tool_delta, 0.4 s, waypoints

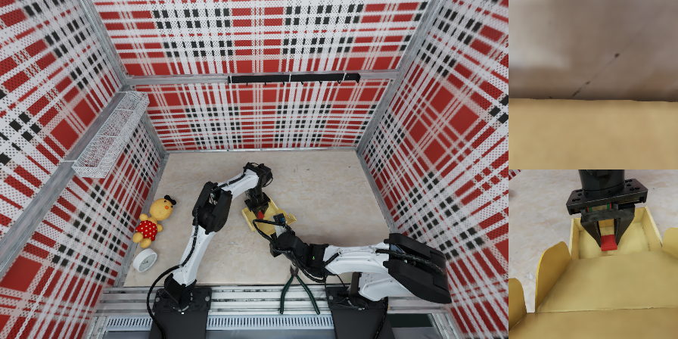R 54 790 329, -47 55 69, 87 18 45, 0. L 8 866 456, 12 96 -24, 88 0 47, 30. Camera 884, -2 77 64, 100 2 0

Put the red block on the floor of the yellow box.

R538496507500486499500 L500500505501500500470
